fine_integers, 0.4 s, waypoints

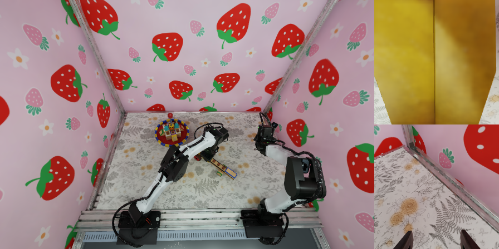R 412 -426 133, 61 -59 -53, -68 -74 5, 49. L 310 -57 67, 2 3 -100, 77 -64 0, 38. Camera -114 86 904, 63 -2 -78, -2 -100 2
41180,-42584,13253,22983,-8607,12409,4930,31015,-5673,6712,-28346,-13226,-520,3791

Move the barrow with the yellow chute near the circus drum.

41201,-42585,13272,22978,-8612,12420,5016,31496,-5182,7591,-28270,-13517,-545,0
